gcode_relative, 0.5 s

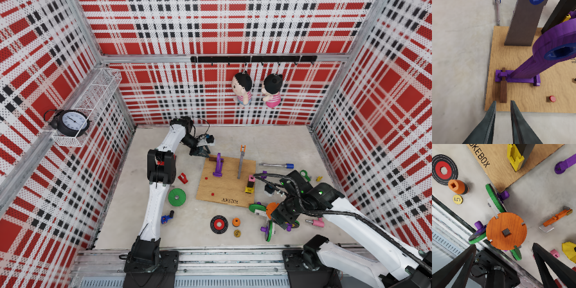R 150 -200 132, 18 18 -97, 70 -71 0, 93. L 478 96 76, -13 -70 -70, -99 17 1, 25. Camera -126 56 880, 64 0 -77, -1 -100 0

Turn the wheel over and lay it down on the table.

T1 G91 G1 X4.1 Y3.3 Z-20.2 A-0.2 B-0.5 C0.2 S93.5
T2 G91 G1 X0.0 Y0.0 Z0.0 A0.0 B0.0 C0.0 S24.7
